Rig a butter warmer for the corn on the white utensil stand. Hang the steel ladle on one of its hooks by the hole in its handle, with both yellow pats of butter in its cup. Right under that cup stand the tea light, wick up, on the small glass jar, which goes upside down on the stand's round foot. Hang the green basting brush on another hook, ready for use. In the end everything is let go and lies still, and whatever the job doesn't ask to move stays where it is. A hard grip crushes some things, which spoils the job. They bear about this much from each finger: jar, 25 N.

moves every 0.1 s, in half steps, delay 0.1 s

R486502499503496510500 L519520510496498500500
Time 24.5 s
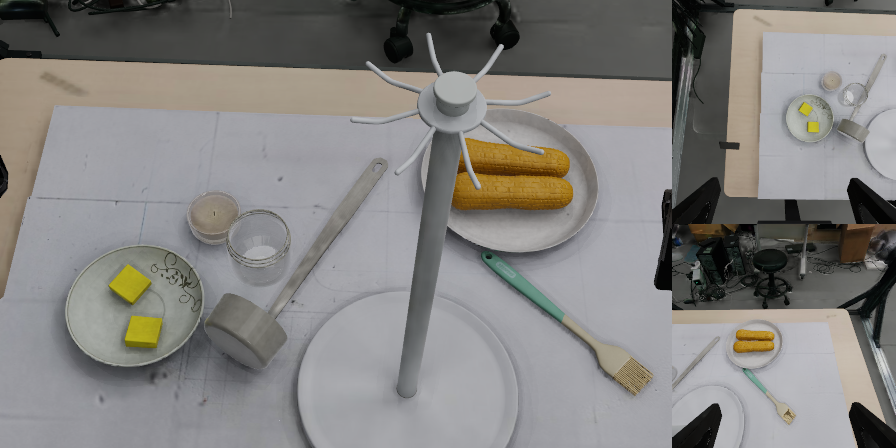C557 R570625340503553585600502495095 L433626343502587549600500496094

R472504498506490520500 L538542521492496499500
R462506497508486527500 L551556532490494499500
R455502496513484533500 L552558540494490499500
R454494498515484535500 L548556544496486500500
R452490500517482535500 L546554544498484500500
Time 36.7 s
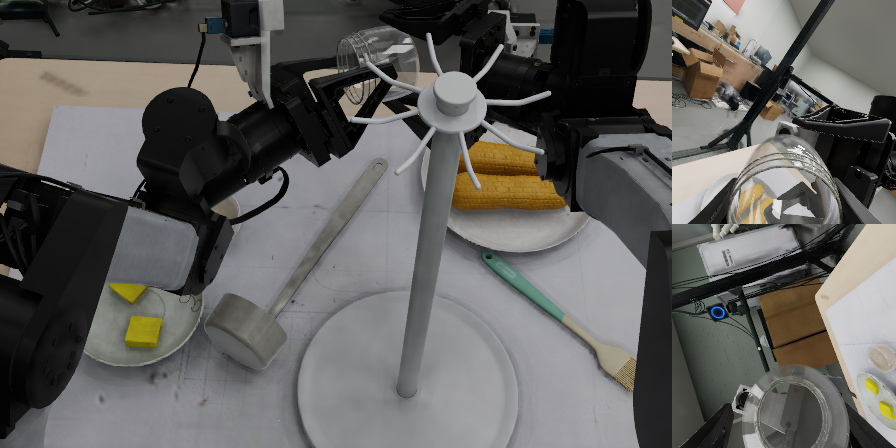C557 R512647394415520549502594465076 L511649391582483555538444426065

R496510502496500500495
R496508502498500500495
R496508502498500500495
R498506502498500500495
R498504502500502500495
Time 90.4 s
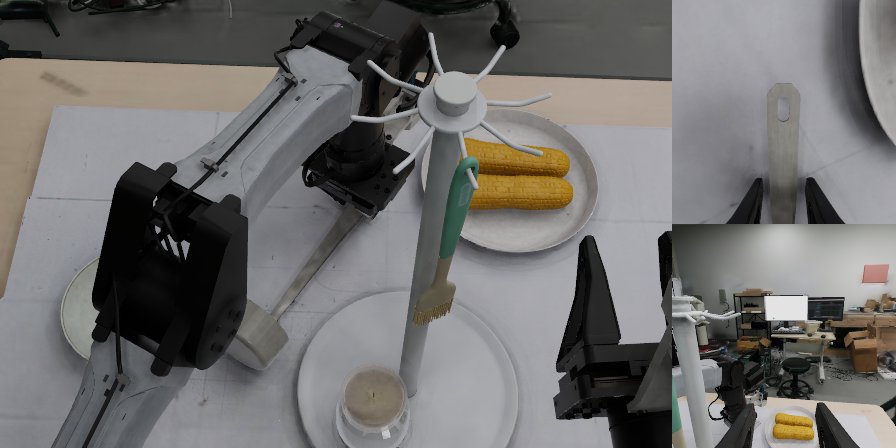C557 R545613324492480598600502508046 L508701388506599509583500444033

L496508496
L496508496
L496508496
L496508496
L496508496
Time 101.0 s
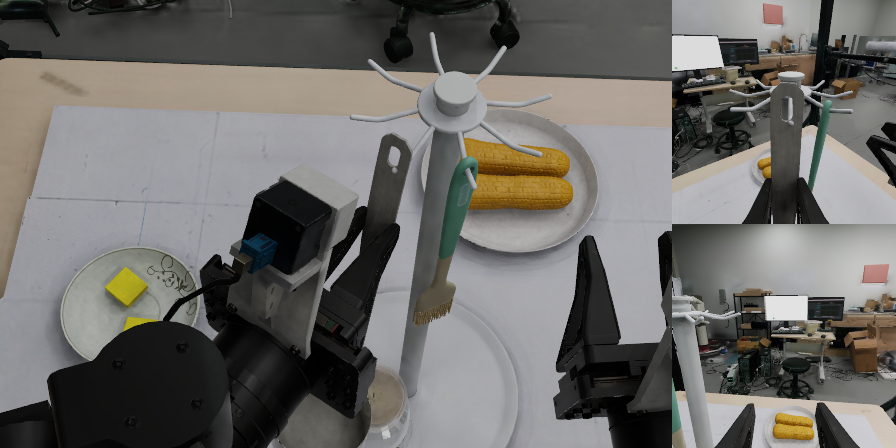C557 R545613324492480598600502508046 L509611325556504583583503444019

L504508498
L504508498
L504508498
L504508498
L502506498
L502506498
L502506500
L500506500
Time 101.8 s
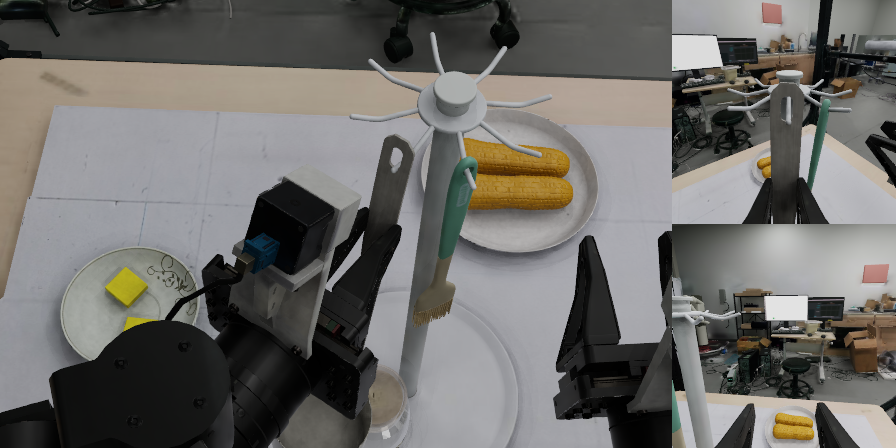C557 R545613324492480598600502508046 L509611324556505582582503443019

L500504500
hold
hold
hold
hold
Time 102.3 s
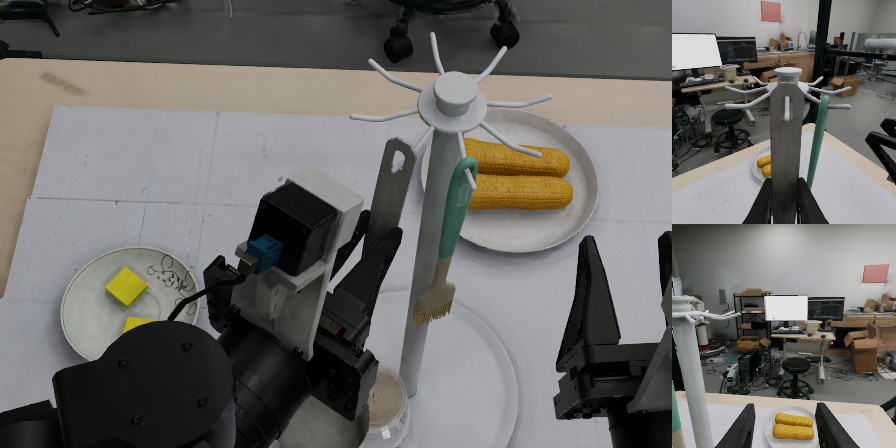C557 R545613324492480598600502508046 L509611324557505582582503443019

L504494500503504494490
L510488499509508489490
L510490503511510487490
L510496505511510489490
L509494505513510489490
L508492503513510489490
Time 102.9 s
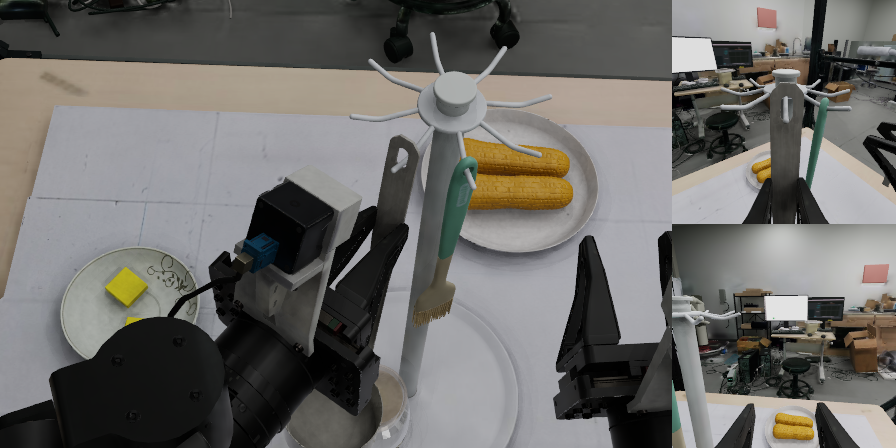C557 R545613324492480598600502508046 L510612326560501580580501440018

L506492503515510491490
L504492504515508491490
L504492504515508491490
L506492501515506489490
L504492502515504489490
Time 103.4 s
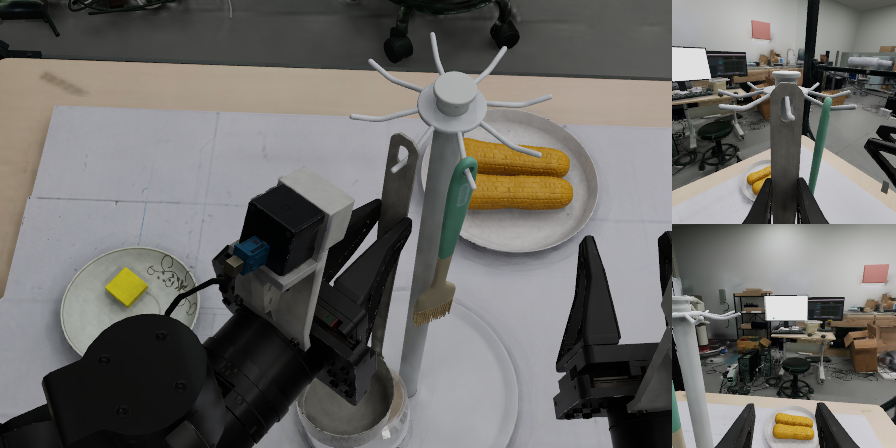C557 R545613324492480598600502508046 L511612327563494578578501437019

L502494504515502491490
L503494506513500491490
L502492504513500491490
L502494502513502491490
L502496502515500491490
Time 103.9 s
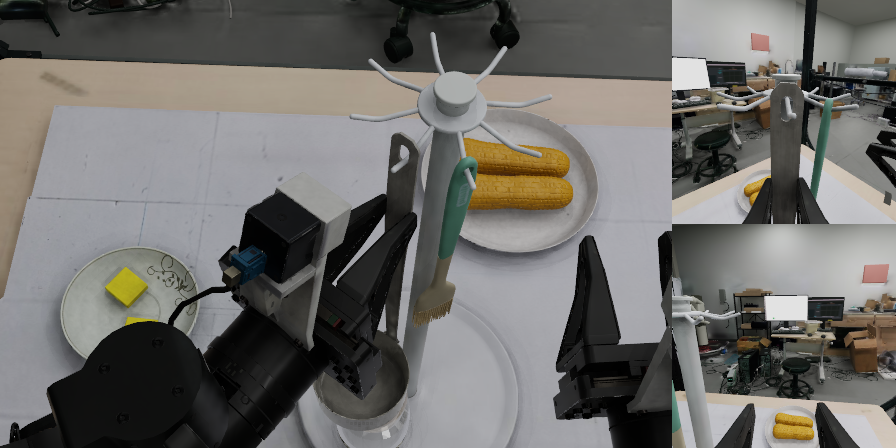C557 R545613324492480598600502508046 L512613328563487577577500437019

L500496502515500491490
L502494502515500491490
L500500504511500493490
L501506506510500495490
L500508502508500497516
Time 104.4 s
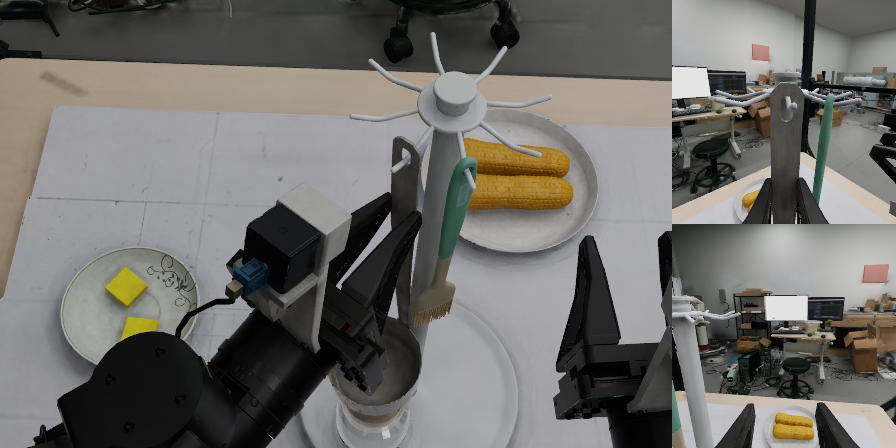C557 R545613324492480598600502508046 L513614330562481576578501437019

L500504500506500499516
L498498498506500499513
L500504498
L500508498
L500510498
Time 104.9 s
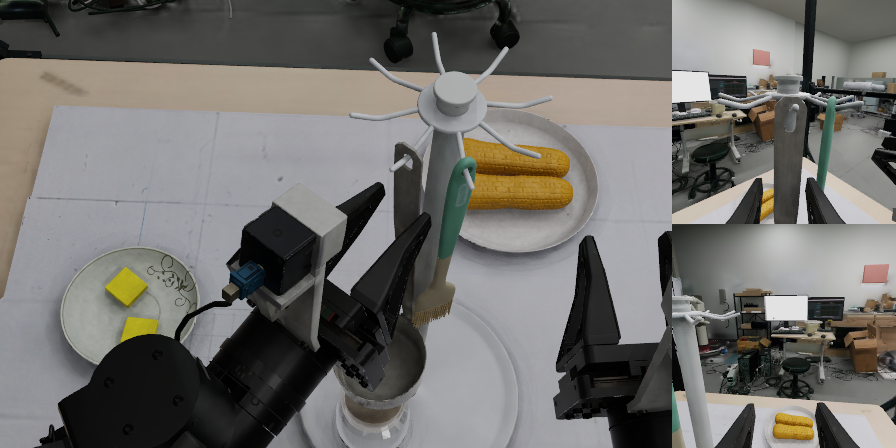C557 R545613324492480598600502508046 L512613330562478576578500437033

L485522489499496508500
L470532481493494511500
L467534463493498513500
L471536450491504517500
L468560479478500520500
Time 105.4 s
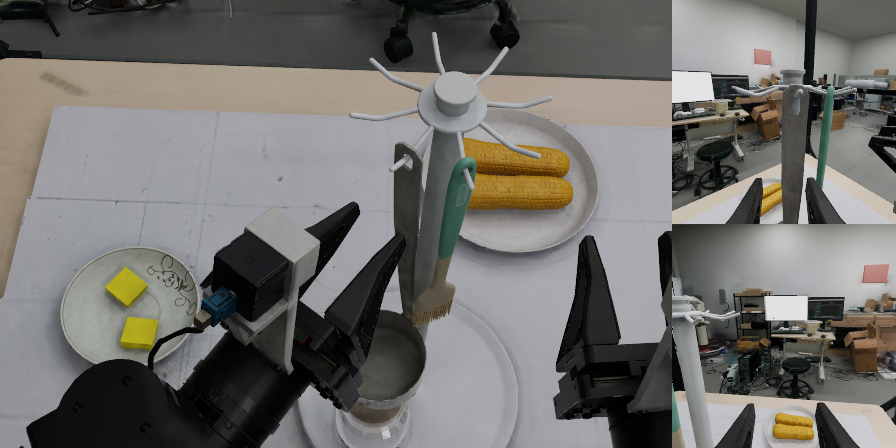C557 R545613324492480598600502508046 L507615325562479575577502437033

L461582514464494523500
L453598536454488524500
L450604543448484525500
L453596534446486521500
L452584530445488517500
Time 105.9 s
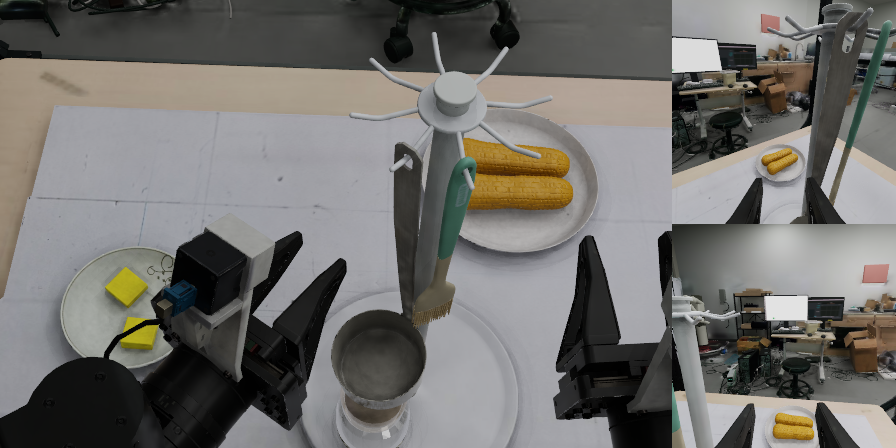C557 R545613324492480598600502508046 L498629330557504582582499443033

L452574528447488515500
L452572524447486513500
L455576518445488515506
L455578516445490515506
L455584514443490517506
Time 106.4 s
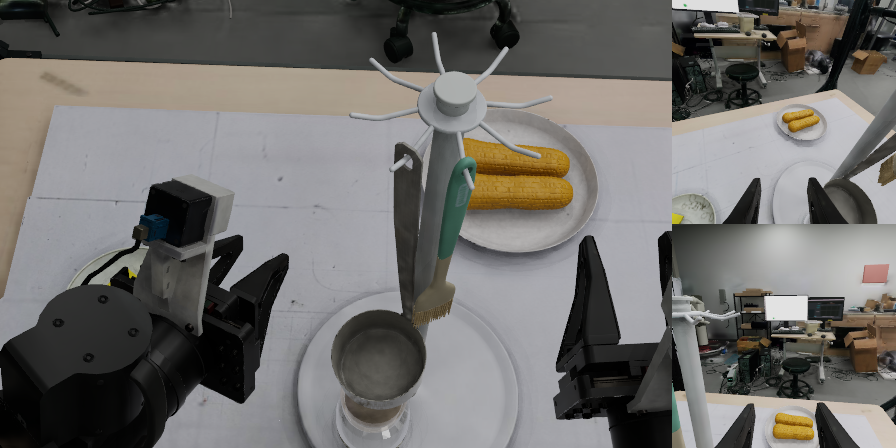C557 R545613324492480598600502508046 L487640337545533583589491455038

L455584510443490517500
L456578506445490515500
L454574506445490515500
L452568504447490513500
L450566504449490513500
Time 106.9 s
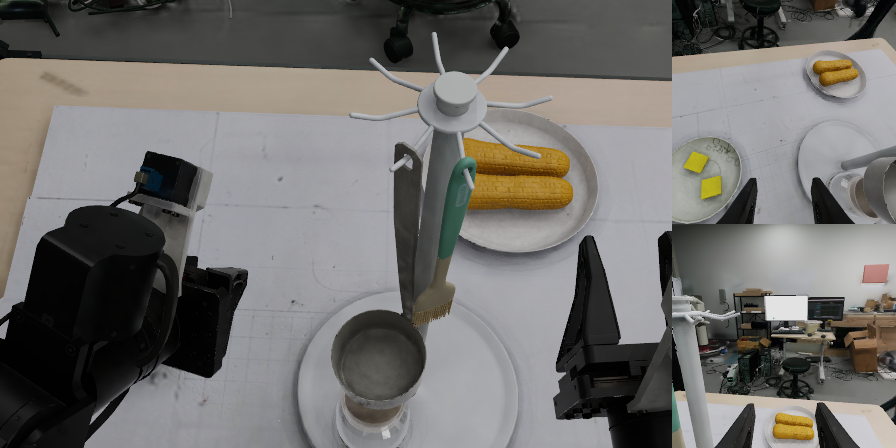C557 R545613324492480598600502508046 L477657342532565569594488467041

L450568502449490515506
L450568502449492517506
L450566504449492517500
L448564505449492517500
L450560500451492514500
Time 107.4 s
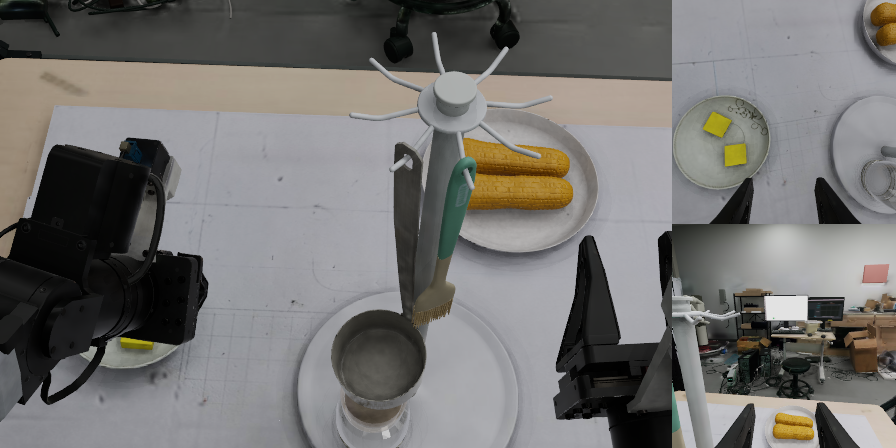C557 R545613324492480598600502508046 L466671346519586547597489481047

L456552498457494514500
L463542493463496511500
L477522490475498508500
L479518490478498506500
L481516490478498506500
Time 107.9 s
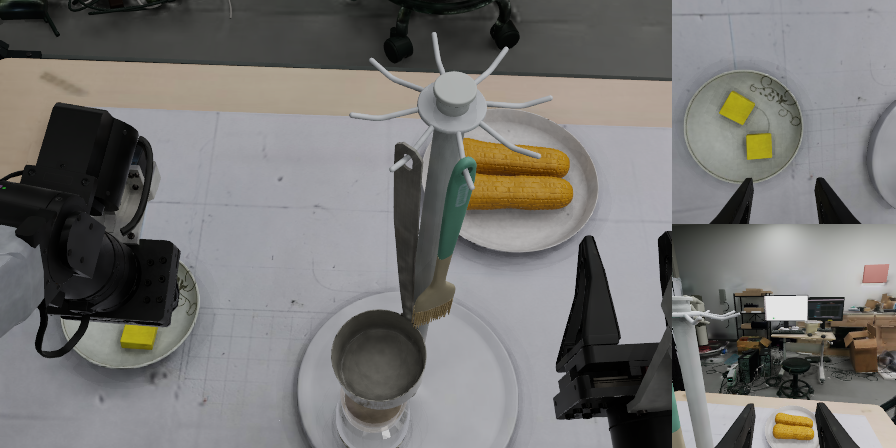C557 R545613324492480598600502508046 L460679348513594530599491486047

L479518492478496506500
L481518490478498506500
L483514487480498506500
L483512489482498506500
L483512491482498506500
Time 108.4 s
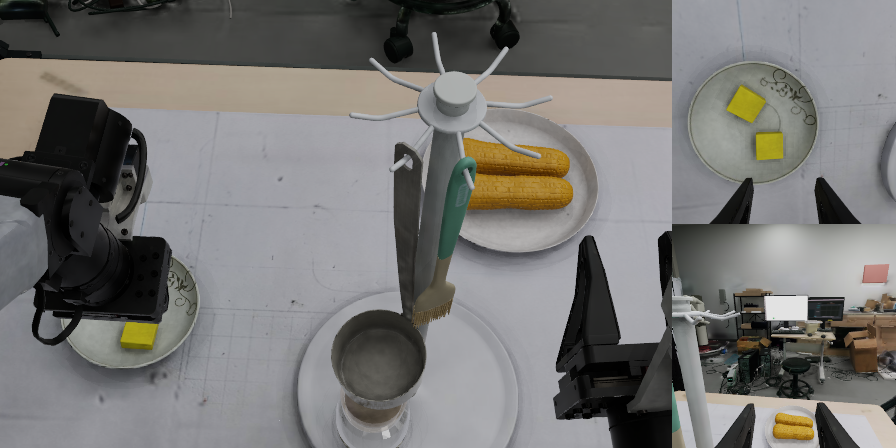C557 R545613324492480598600502508046 L457682349510597522599492489047

L483512489482498506500
L487508489484498505500
L491504487488498505500
L493500487490500503500
L493500487490500503500
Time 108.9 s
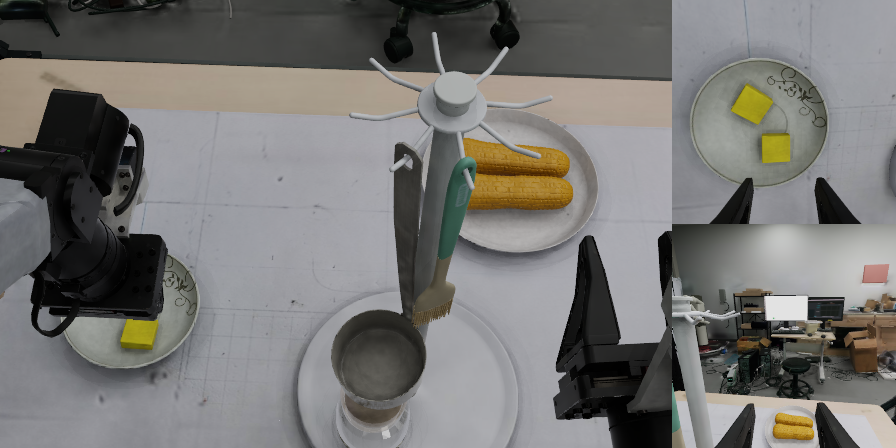C557 R545613324492480598600502508046 L455684349509598519599492490047

L493500487490500503500
L495500486492498503500
L495500488492498503500
L497500490494498503500
L497500494
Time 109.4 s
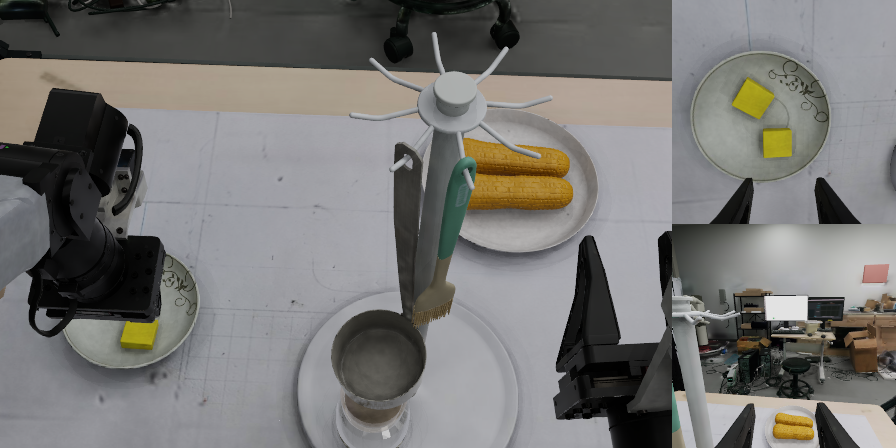C557 R545613324492480598600502508046 L455684348509598515599493490047

hold
hold
hold
hold
L499518516506498499500
L501536530510498499500
